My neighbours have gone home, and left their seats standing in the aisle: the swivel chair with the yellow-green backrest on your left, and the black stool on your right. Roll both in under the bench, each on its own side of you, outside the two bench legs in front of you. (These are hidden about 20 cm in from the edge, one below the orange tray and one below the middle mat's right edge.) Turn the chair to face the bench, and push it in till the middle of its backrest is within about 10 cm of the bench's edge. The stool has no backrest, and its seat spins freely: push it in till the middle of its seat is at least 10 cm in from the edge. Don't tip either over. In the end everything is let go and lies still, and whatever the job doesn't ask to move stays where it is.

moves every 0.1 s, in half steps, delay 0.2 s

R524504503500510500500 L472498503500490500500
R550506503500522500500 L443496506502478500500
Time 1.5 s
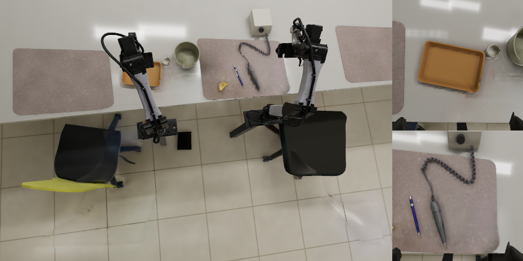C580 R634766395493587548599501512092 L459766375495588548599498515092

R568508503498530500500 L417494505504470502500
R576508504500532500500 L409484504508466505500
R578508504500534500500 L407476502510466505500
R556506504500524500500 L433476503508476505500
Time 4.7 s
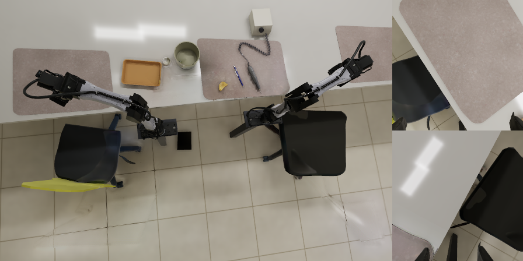C580 R709785369535590525556501417037 L376771338452584526544498590092

R545528453498522500485 L455492451505492509500
R548528447500524500485 L456490445505492509500
R555534436500528502493 L449496430505490509500
R542530450498522502500 L457494447503492506500
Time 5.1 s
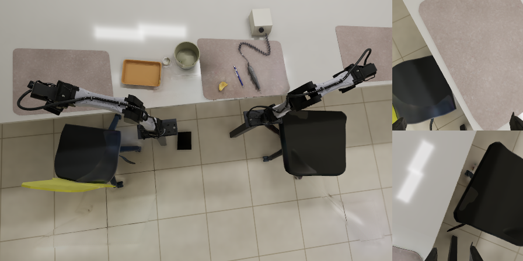C580 R717789361538590520545501411023 L369772328449583523537497593092

R538532450498522502488 L461494448503494508500
R540534444500522500488 L460492441505494509500
R546540432500526500495 L458494427505492511500
R534534445498520502500 L464496442503494508500
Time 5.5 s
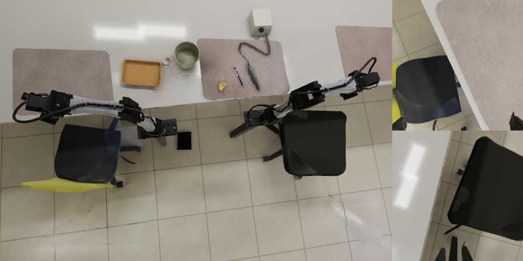C580 R723794353539591515534501406009 L364774317447582520530497595092

R530536447498520502494 L468496444503496508500
R534538443500522500494 L466494438503496510500
R538546430500526502500 L462494423503494510500
R528540445500520504500 L470494438503496508500
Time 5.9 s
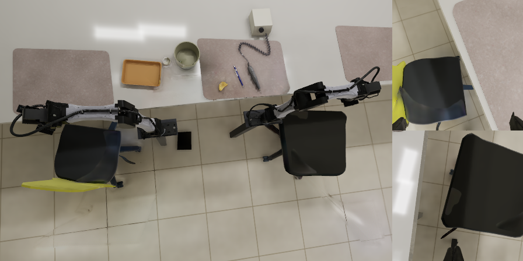C580 R729800344541591511523501403000 L359776306445581517525496597092

R524540446498518504500 L472496441503498510500
R526542442498520500500 L473496437503498512500
R528552431498522502500 L472498421503496510500
R518546442500520504500 L479502437503498506500
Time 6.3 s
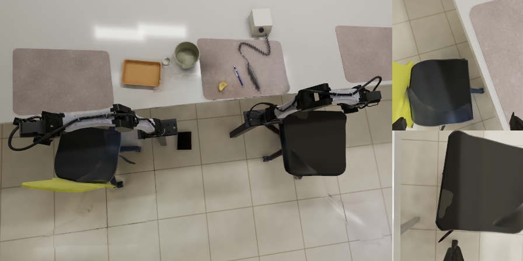C580 R734807336540591506513501401000 L355778295442580515520496598092

R516548445500518504500 L479502437503498508500
R518548444500518500500 L481500436501500512500
R519558434500520502500 L480498421500498514500
R512550447500516504500 L487500436501500510500
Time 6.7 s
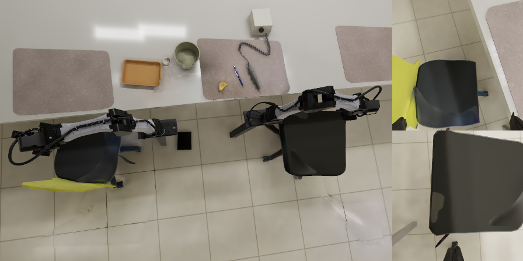C580 R737814327540592502504501400000 L353781283440579513515495599092

R508552449500516504500 L489508436503500508500
R510554447500516502500 L487506432501502510500
R509564437500520502500 L488506420501500512500
R503556450500516504500 L491502435501502510500
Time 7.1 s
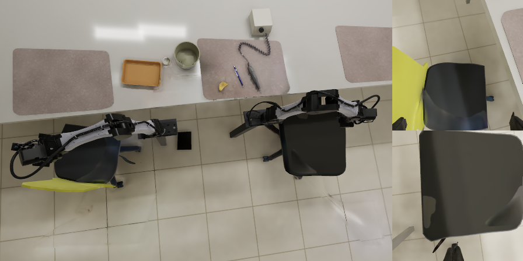C580 R739822318539592499496501400000 L352783271438577511512495599092

R499558454500514504500 L493500437501502512500
R501560452500514502500 L493498433498504514500
R498572443500516504500 L497502419498502514500
R495560455499514506500 L497502435499504512500
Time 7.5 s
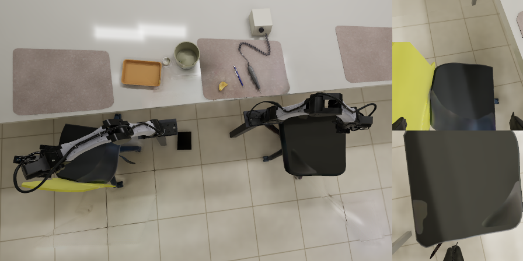C580 R740831311538592496488501401000 L353787259436576510510495599092

R492562461500512504500 L499502436498504514500
R494564461500512502500 L501500434498506516500
R487574454500514504500 L506504426498506516500
R484566462501512506500 L507508436501504512500
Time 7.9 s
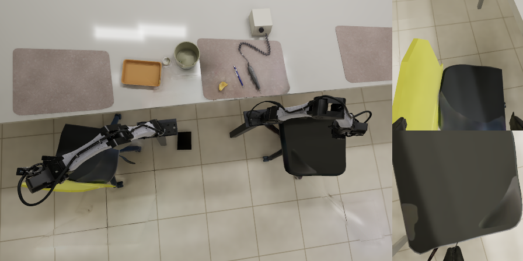C580 R740841304537593494482500402000 L354789248433573508508496600092

R490538477500508504500 L504506446499506512500
R500514486 L501500458498508514500
R503504490 L500496460497508514500
R503504490 L504496462499506512500
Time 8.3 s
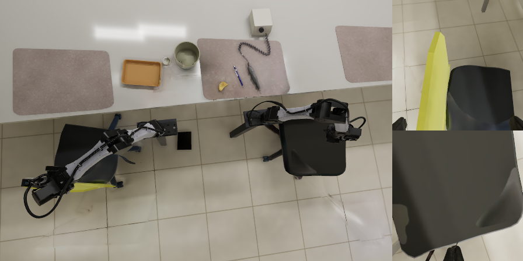C580 R738850300534594493478500402000 L357793237430571508508496600092

R501504490 L501498470499506510500
R501504490 L499496474499506510500
R501504492 L496494477497506510500
R499504494 L496490477497504510500
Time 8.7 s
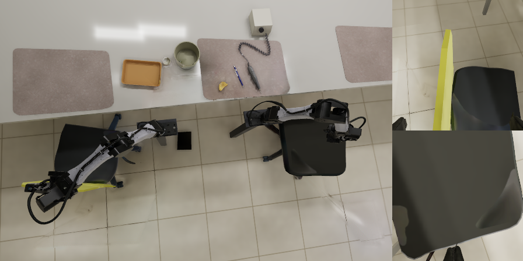C580 R738850300534594492478500403000 L358794232428569508509497600092

R500504496 L497490475497504510500
L499492476499504510500
L496492477499504510500
L496488483499504508500
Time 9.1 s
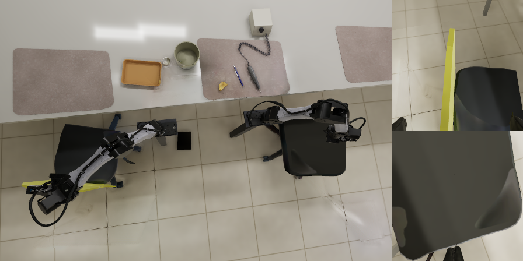C580 R738851299534594492476500403000 L359795230428568508509498600092

L493486489499504508500
L493486493499504508500
L493486493499504508500
L493488493499502506500
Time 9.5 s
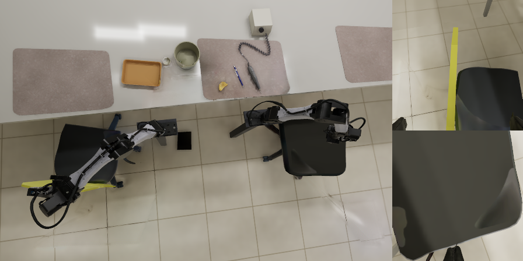C580 R738851299534594492476500403000 L359796228427568509510498600092

L495490491499502506500
L497492494
L498496496
hold
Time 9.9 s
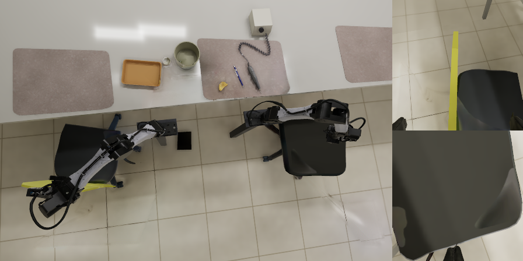C580 R738851299534594492476500403000 L359794228425566509511498599092

hold
hold
R509526495502500502500 L500518500
R517554490502502504500 L502534498
R519558490503500506500 L508546501
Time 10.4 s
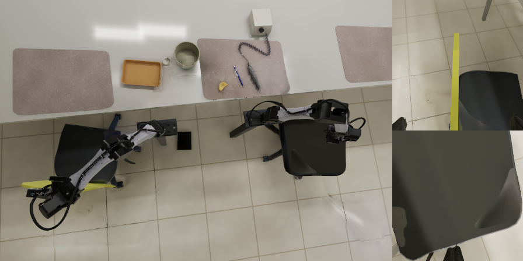C580 R738851299534594492476500403000 L358794227424565509511499599092

R527556489502500504500 L511562507505500492500
R540552486502500500500 L506564505503502494500
R542560484502500502500 L503572506505502494500
R527542489 L505560509505500492500
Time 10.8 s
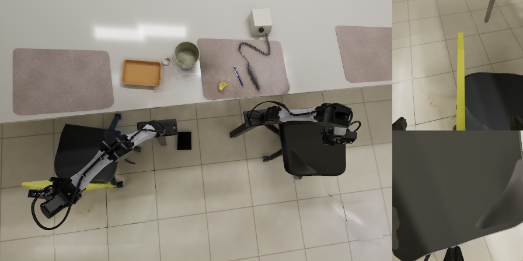C580 R739864298528596493475500403000 L357798226423563508512501599092

R527542491502500502500 L503562510507500491500
R533546490500500500500 L497560512507500493500
R536564488502500502500 L493564513507500493500
R523548492 L498558516507500491500
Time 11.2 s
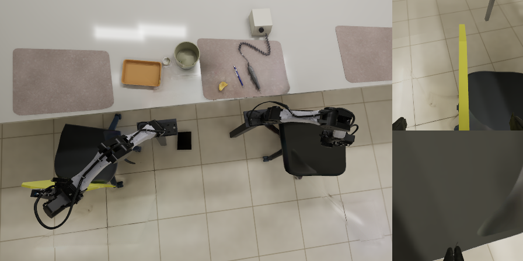C580 R742874296524597493474500403000 L356804225423563508512502599092

R521548492502500502500 L498552518507500491500
R529550491502500502500 L494544517505500492500
R529566491502500504500 L492544519505500492500
R517548496 L496544522507500493500
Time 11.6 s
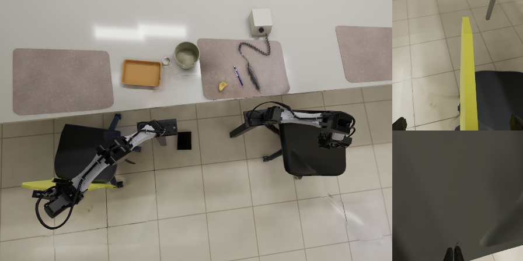C580 R744885295521598494474500404000 L355808224423563508512502599092

R510552497503498506500 L497538524507500491489
R517554496501500506500 L499532524507500491489
R521570494501500506500 L500530522507500493494
R508552499503500506500 L502528522507500493500
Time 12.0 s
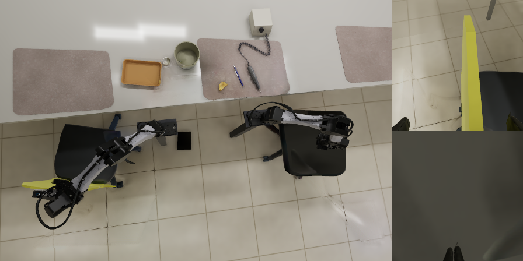C580 R746896294518598495473500404000 L354810223423563508512502599084

R506554499503500506500 L502528522507500493489
R512556497501500506500 L500522518505498492489
R517552496 L501514510503498494495
R501556512502498504500 L506504503500498496489
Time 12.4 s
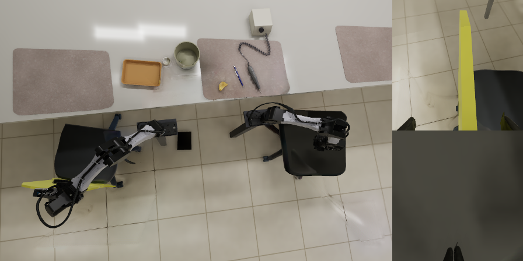C580 R746907293513599496473500404000 L354813225424564510513500599073

R497556524502494502500 L512500497500498498489
R498552538500492500500 L512496497500498498484
R499546548500488498500 L509492495500498500488
R499534564500484496500 L507486493498498502484
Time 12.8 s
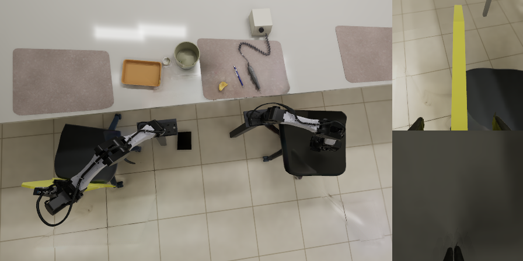C580 R745918294510599497473500404000 L354815227425565511513498599057

R491538582502482496500 L507486493498498502489
R481544605506478497500 L507486493498498502484
R464548625510472501500 L505484492498498502489
R444548649515468508500 L505484494498500502486
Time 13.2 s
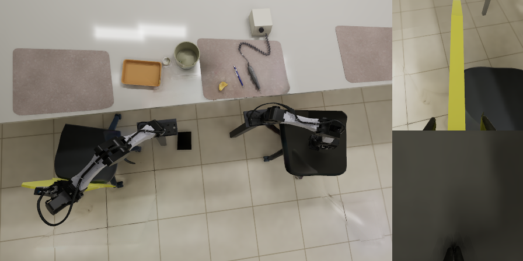C580 R746920295515598490476494403000 L355815227426566511513498599035

R433550636521472514500 L502484496498500502490
R429548617524478519500 L502484496498500502495
R420550624526476521500 L500482496
R417548616524476519500 L500484496
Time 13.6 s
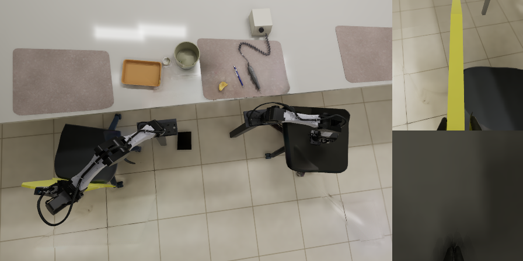C580 R750920303523596486483490402000 L355815227426566511513497599018

R408548627520472520500 L501482494496500504482
R411548613520476520500 L501482494496500504482
R406548625520472522500 L498482500498500504489
R412548609522476522500 L498484500500500504489
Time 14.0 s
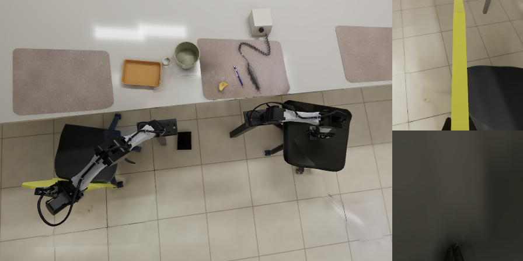C580 R748920311526596488489491401000 L355816227426567510512498599011

R410548605520476522500 L498484500500500504489
R405548616520472522500 L498484500
R409548601520476522500 L498484500
R401548616520472524500 L498484500
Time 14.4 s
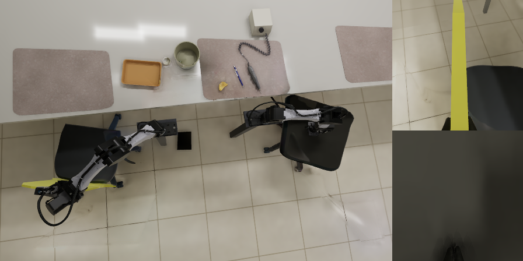C580 R747920319527596490496491401000 L355816227426567510513499599011

R404548602520474524500 L498484500
R403548600520474524500 L498486500
R397548614520470524500 L498486500
R401548598520474524500 L498486500
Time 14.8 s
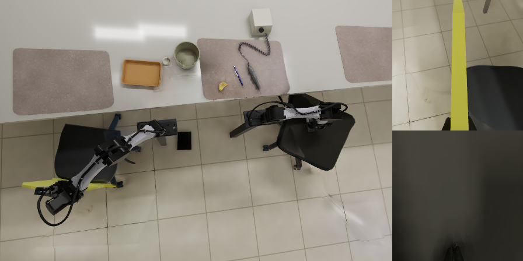C580 R745920326528596491502490400000 L355816227426567510513499599011

R393548611517470526500 L498486500
R397548598517474526500 L498486500
R395548593517474526500 L498486500
R395548595517472526500 L498488500
